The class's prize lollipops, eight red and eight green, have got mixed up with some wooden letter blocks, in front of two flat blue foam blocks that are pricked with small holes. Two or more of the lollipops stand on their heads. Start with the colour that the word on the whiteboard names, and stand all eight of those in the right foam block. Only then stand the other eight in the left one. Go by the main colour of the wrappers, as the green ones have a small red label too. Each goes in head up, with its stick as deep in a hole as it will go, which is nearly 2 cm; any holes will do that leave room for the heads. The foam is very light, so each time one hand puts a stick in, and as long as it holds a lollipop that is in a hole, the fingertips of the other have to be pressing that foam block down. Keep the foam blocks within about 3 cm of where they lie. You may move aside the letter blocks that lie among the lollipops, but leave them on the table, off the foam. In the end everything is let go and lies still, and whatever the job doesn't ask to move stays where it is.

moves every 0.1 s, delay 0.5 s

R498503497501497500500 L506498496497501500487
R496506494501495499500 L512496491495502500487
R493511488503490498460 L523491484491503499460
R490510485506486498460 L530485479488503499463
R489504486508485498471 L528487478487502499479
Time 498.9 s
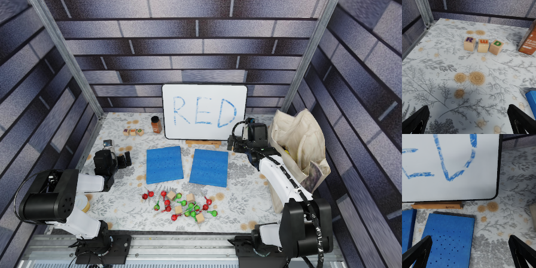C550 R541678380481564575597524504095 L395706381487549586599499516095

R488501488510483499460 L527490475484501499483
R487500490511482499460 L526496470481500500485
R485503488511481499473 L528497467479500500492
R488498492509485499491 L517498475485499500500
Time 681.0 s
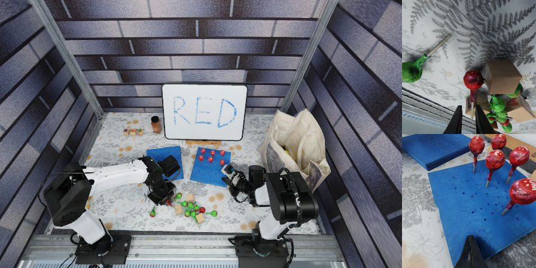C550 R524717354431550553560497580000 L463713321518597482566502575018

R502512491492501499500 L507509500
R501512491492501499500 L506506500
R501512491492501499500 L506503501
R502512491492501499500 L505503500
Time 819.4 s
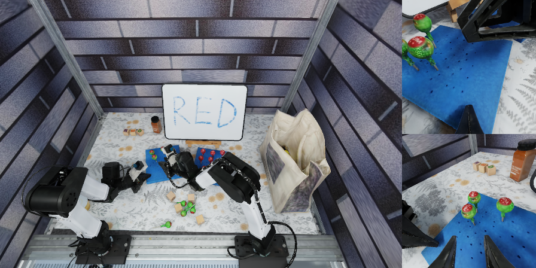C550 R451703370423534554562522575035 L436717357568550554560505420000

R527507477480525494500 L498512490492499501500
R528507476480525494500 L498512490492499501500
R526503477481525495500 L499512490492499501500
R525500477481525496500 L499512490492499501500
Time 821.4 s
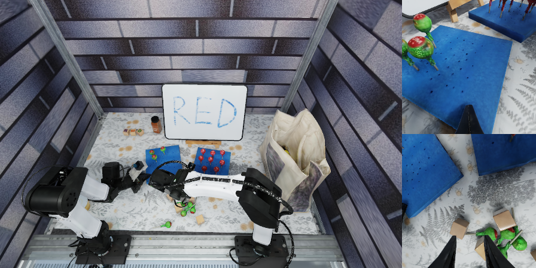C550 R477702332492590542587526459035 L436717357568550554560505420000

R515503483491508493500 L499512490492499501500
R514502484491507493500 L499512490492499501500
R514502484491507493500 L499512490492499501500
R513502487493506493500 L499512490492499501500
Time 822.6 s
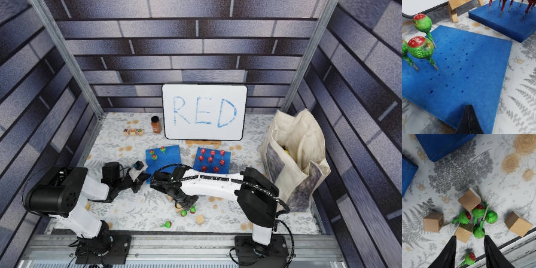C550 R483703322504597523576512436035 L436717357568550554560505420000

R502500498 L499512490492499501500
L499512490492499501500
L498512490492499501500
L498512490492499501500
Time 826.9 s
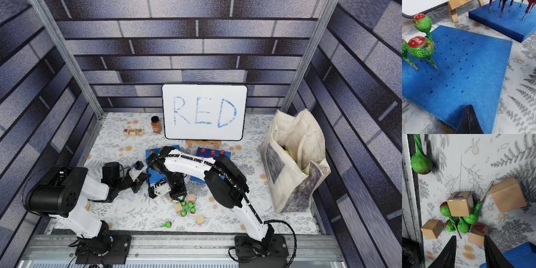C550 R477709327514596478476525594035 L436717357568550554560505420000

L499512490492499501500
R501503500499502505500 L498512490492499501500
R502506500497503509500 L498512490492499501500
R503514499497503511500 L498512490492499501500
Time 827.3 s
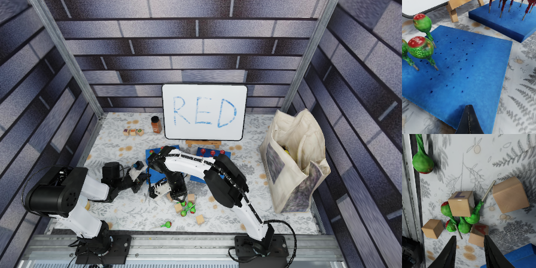C550 R477709327514596476476527593035 L436717357568550554560505420000

R499512500499503513500 L499512490492499501500
R492505501502501513500 L499512490492499501500
R489503501503500512500 L499512490492499501500
R489502502504500509500 L499512490492499501500
R493503501503500507500 L499512490492499501500
R494502501503500506500 L499512490492499501500
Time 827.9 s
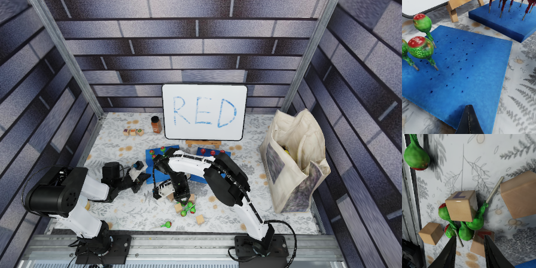C550 R481715326512595470478532592035 L436717357568550554560505420000

R495502499503500505500 L498512490492499501500
R496501499502500504500 L498512490492499501500
R496502499502500504500 L499512490492499501500
R497502500502501504500 L499512490492499501500
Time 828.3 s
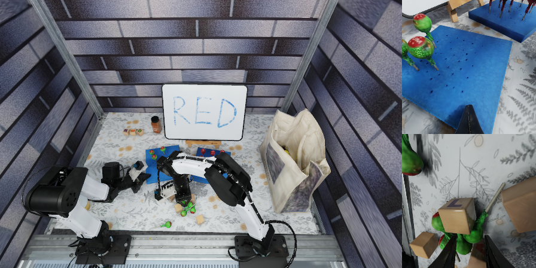C550 R480718326506595470477531592035 L436717357568550554560505420000

R498502499502500503500 L499512490492499501500
R498500499502500503500 L498512490492499501500
R497498499502500503500 L499512490492499501500
R498498499 L499512490492499501500
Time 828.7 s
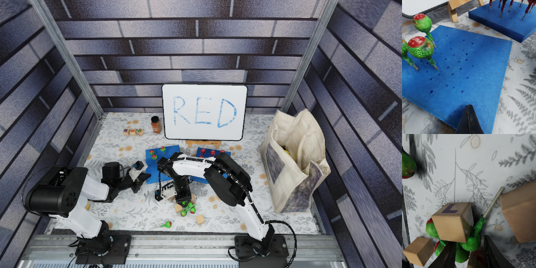C550 R479720326504596471477529593035 L436717357568550554560505420000

R498497499 L499512490492499501500
R498497499 L498512490492499501500
R498497500501501502465 L498512490492499501500
R498497500501501502465 L499512490492499501500
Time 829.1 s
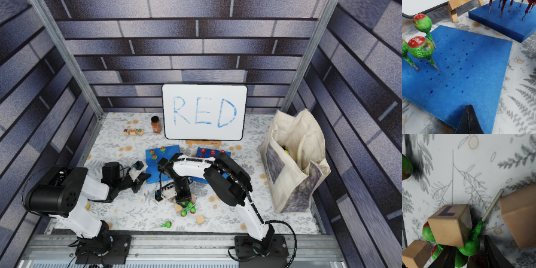C550 R479722326503596471476529593035 L436717357568550554560505420000

R498497500501501501475 L499512490492499501500
R498497500501500501475 L499512490492499501500
R499497500500500501475 L499512490492499501500
R499497499 L499512490492499501500
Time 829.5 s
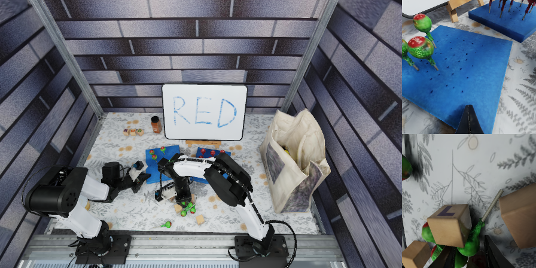C550 R479722326503596472476528593031 L436717357568550554560505420000

R499498499 L498512490492499501500
L498512490492499501500
L499512490492499501500
L499512490492499501500
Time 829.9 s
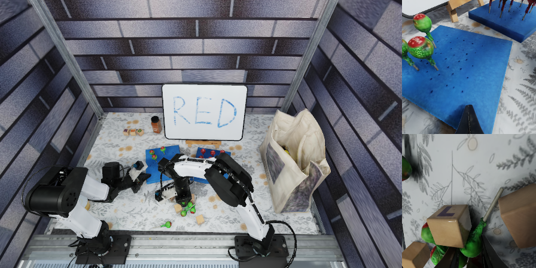C550 R479722326501596472476527593026 L436717357568550554560505420000

L499512490492499501500
L498512490492499501500
L499512490492499501500
L499512490492499501500
L499512490492499501500
L498512490492499501500
L498512490492499501500
L499512490492499501500
R500494500 L499512490492499501500
R500488500 L499512490492499501500
R504473502500498501490 L499512490492499501500
R508459504501497502490 L499512490492499501500
R521457507501492502490 L498512490492499501500
R533463510500488502490 L498512490492499501500
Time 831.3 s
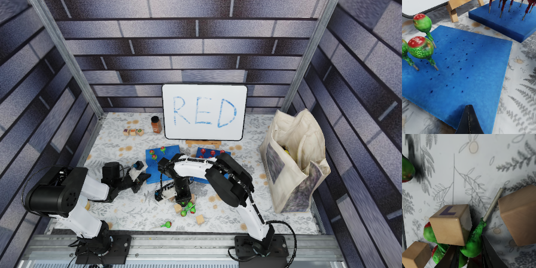C550 R478721326501596472476527593026 L436717357568550554560505420000

R540475511499486501490 L499512490492499501500
R546486512499483500490 L499512490492499501500
R550492510499480499490 L499512490492499501500
R547495509500480498490 L499512490492499501500
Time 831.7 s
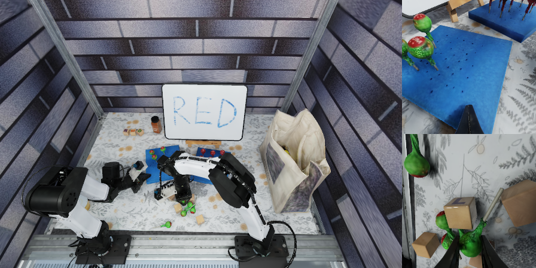C550 R479714325501596472474527593026 L436717357568550554560505420000

R548497511500478499490 L499512490492499501500
R550500511500475500490 L498512490492499501500
R541502509500479499490 L498512490492499501500
R540507509501477499490 L499512490492499501500
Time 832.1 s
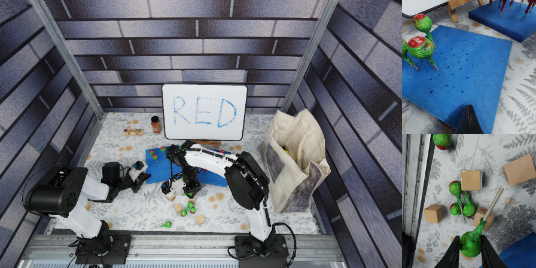C550 R488704328499596472463526589026 L436717357568550554560505420000

R539512509501475500490 L499512490492499501500
R539521508500473500490 L499512490492499501500
R534526511501474501490 L498512490492499501500
R522521510502479501490 L499512490492499501500
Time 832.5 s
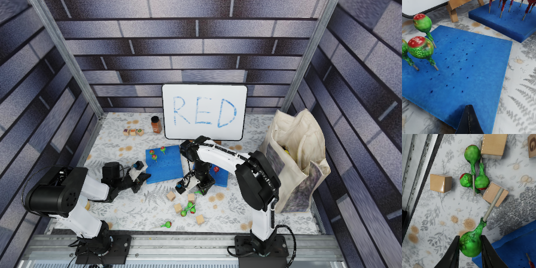C550 R501703331502596471447526581026 L436717357568550554560505420000

R513522508503484501490 L499512490492499501500
R509522508503489500490 L499512490492499501500
R509524507502493499490 L498512490492499501500
R509521506501495498490 L498512490492499501500
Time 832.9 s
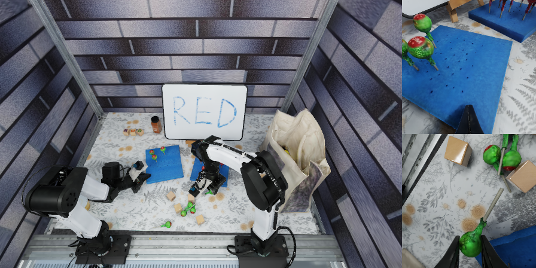C550 R511706332507595470431526568026 L436717357568550554560505420000

R508520506501497497490 L499512490492499501500
R509520504500498496490 L499512490492499501500
R510521503499499496490 L499512490492499501500
R510521502499499496490 L499512490492499501500
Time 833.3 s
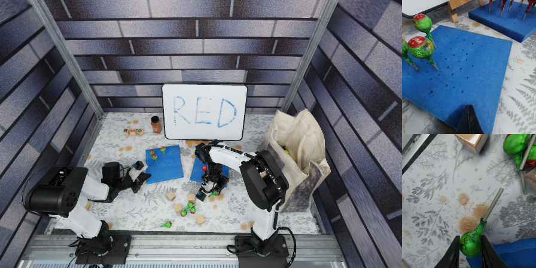C550 R514711333508596473421523557026 L436717357568550554560505420000

R510519501499499496490 L499512490492499501500
R510518501499499496490 L498512490492499501500
R510517501499499496490 L498512490492499501500
R510515501498499495490 L499512490492499501500
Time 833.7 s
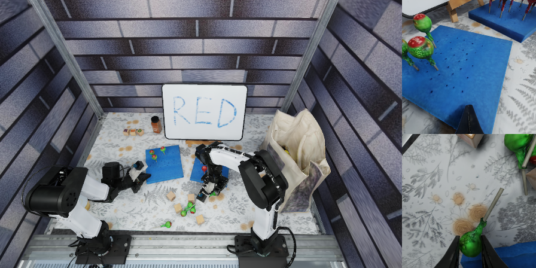C550 R513714334507597475420520556026 L436717357568550554560505420000

R510514501498499495490 L499512490492499501500
R510512501498499495490 L499512490492499501500
R510510501499499496490 L498512490492499501500
R510509501499499496514 L499512490492499501500
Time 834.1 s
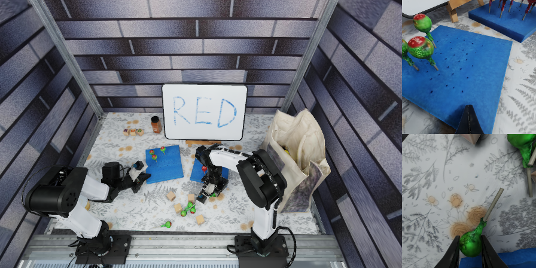C550 R513717334507597475419520556026 L436717357568550554560505420000

R510509501499499496510 L499512490492499501500
R509509500498499496508 L499512490492499501500
R507506499499500497500 L498512490492499501500
R504503499 L498512490492499501500
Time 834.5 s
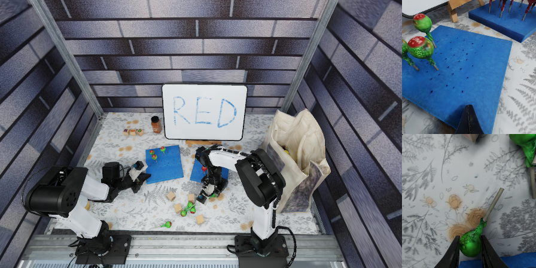C550 R513718334507597475419520556026 L436717357568550554560505420000

L499512490492499501500
L499512490492499501500
L499512490492499501500
L499512490492499501500
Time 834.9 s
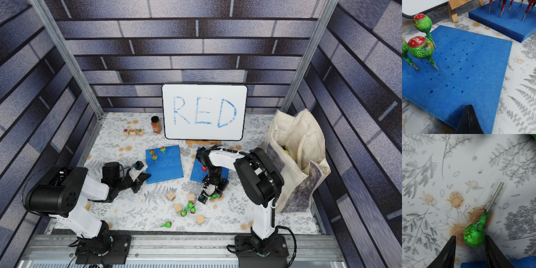C550 R515720335510596474420523555036 L436717357568550554560505420000

L499512490492499501500
L499512490492499501500
L498512490492499501500
L498512490492499501500
L498512490492499501500
L499512490492499501500
L499512490492499501500
L499512490492499501500
L499512490492499501500
L499512490492499501500
R499480503 L498512490492499501500
R498462506 L498512490492499501500
R498462504506502505500 L499512490492499501500
R500470499511505509500 L499512490492499501500
R505485491513507511500 L499512490492499501500
R503494492515508513500 L499512490492499501500
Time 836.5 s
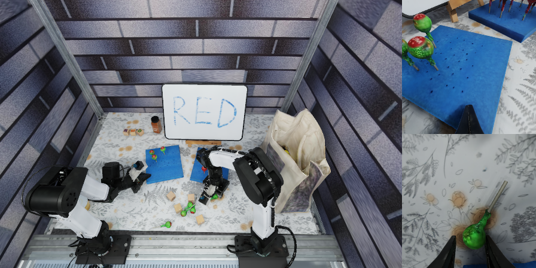C550 R516721334511596474420524555036 L436717357568550554560505420000

R497499500510529509500 L499512490492499501500
R492500506505550504500 L498512490492499501500
R489500510500566501500 L498512490492499501500
R492502506497575499500 L499512490492499501500
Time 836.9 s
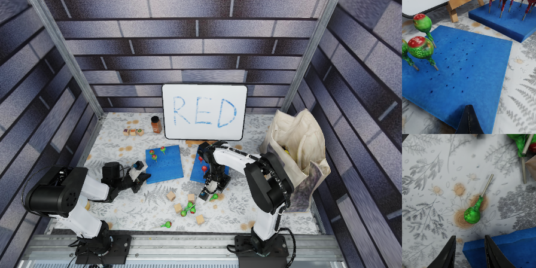C550 R516711335505598482420515558036 L436717357568550554560505420000

R493502503495579499500 L499512490492499501500
R494502502494581498500 L499512490492499501500
R495502502494582498500 L498512490492499501500
R495501502493583498500 L499512490492499501500
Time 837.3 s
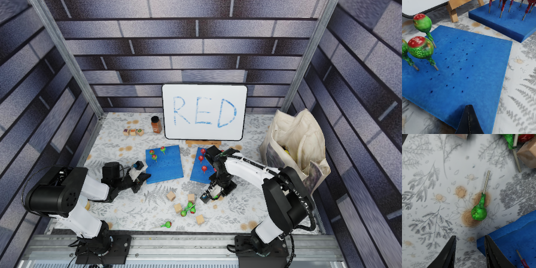C550 R518709333496600492440504580036 L436717357568550554560505420000

R495501502493583498500 L499512490492499501500
R495502502493584498500 L499512490492499501500
R495502502493584498500 L498512490492499501500
R495502502493584497500 L498512490492499501500
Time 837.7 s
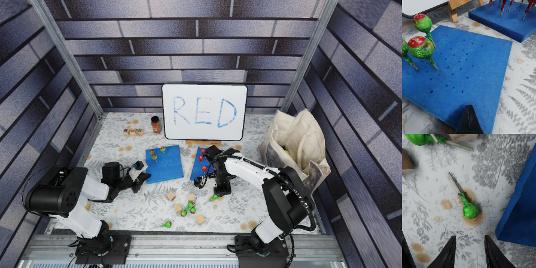C550 R519709334494600493510507599036 L436717357568550554560505420000

R496502502493584497500 L499512490492499501500
R496502503493584497500 L499512490492499501500
R496502503495560498500 L499512490492499501500
R497502503497538499500 L499512490492499501500
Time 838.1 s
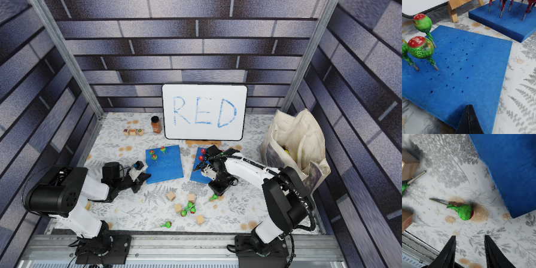C550 R519709333492600494578510562036 L436717357568550554560505420000

R497502503499519499500 L499512490492499501500
R497502503500510500500 L499512490492499501500
R497502503500505500500 L498512490492499501500
R497502503 L498512490492499501500
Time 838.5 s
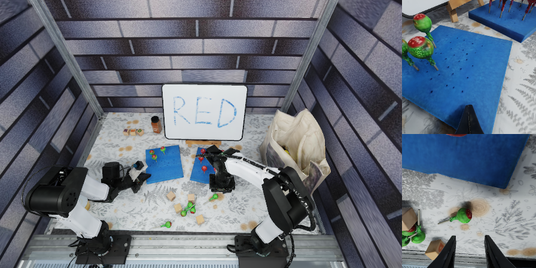C550 R518709332491599494599508489036 L436717357568550554560505420000

R497502503 L498512490492499501500
R497502503 L499512490492499501500
R498501503 L499512490492499501500
R498500503 L499512490492499501500
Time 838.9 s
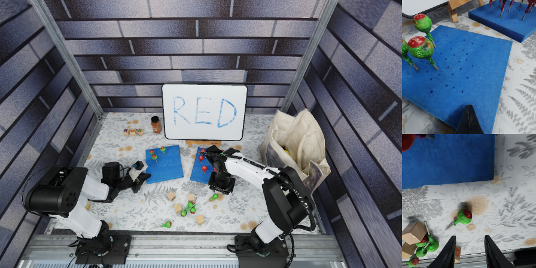C550 R518709332491599495594507466036 L436717357568550554560505420000

R499499502 L499512490492499501500
R499499501 L499512490492499501500
L499512490492499501500
L498512490492499501500
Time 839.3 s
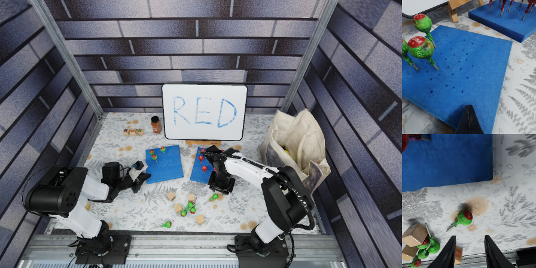C550 R518710332491599494593506464036 L436717357568550554560505420000

L498512490492499501500
L499512490492499501500
L499512490492499501500
L499512490492499501500
L498512490492499501500
R499499501499523499500 L499512490492499501500
R500499501497546498500 L499512490492499501500
R500499501495565497500 L499512490492499501500
R500499501494575496500 L498512490492499501500
R500499501495557497500 L498512490492499501500
R500500501497537498500 L499512490492499501500
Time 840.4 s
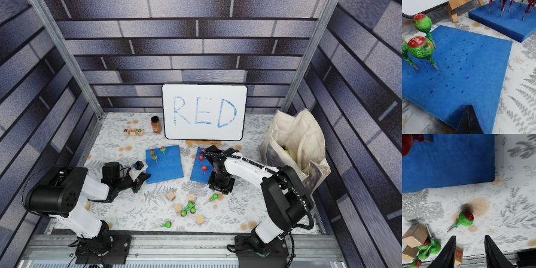C550 R517710332491599495593507463036 L436717357568550554560505420000

R501500501498520499500 L499512490492499501500
R501501500498511499500 L499512490492499501500
R501501500499507499500 L499512490492499501500
R502501500499505499500 L499512490492499501500
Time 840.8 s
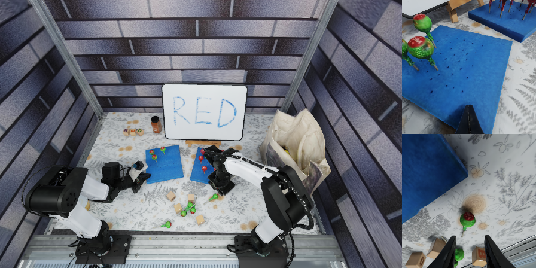C550 R517710332491600496561502421036 L436717357568550554560505420000

R502501500499503499500 L498512490492499501500
R502501499 L498512490492499501500
R502501499 L499512490492499501500
L499512490492499501500
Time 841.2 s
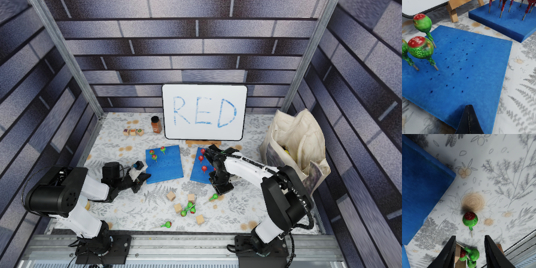C550 R516709333491600497543501410036 L436717357568550554560505420000

L499512490492499501500
L498512490492499501500
L499512490492499501500
L499512490492499501500
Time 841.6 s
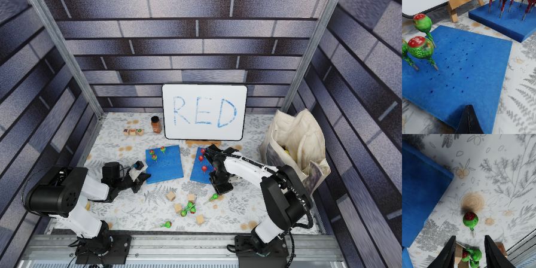C550 R516710333492600496540500408036 L436717357568550554560505420000

L499512490492499501500
L498512490492499501500
L498512490492499501500
R497509498500498500500 L499512490492499501500
R494517497 L499512490492499501500
R494519496500498501500 L499512490492499501500
R495521496 L499512490492499501500
R494518498 L499512490492499501500
R494517499 L498512490492499501500
R494515499 L498512490492499501500
R495514499 L499512490492499501500
R495512499 L499512490492499501500
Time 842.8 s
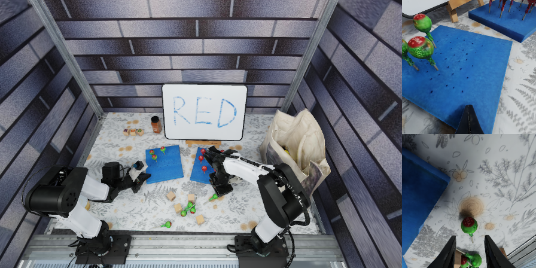C550 R516713332492600495540498408036 L436717357568550554560505420000

R496513498 L499512490492499501500
R496513497 L499512490492499501500
R497511497 L499512490492499501500
R497508497 L498512490492499501500
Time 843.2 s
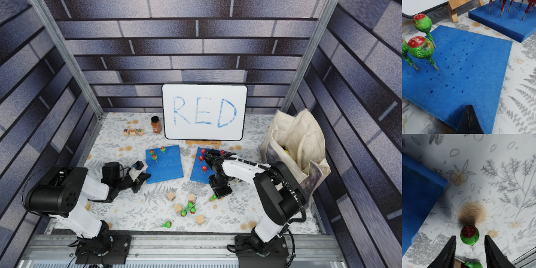C550 R516717332492600495540499408036 L436717357568550554560505420000

R497505497 L498512490492499501500
R498504497 L499512490492499501500
R498504496 L499512490492499501500
R499504497 L499512490492499501500
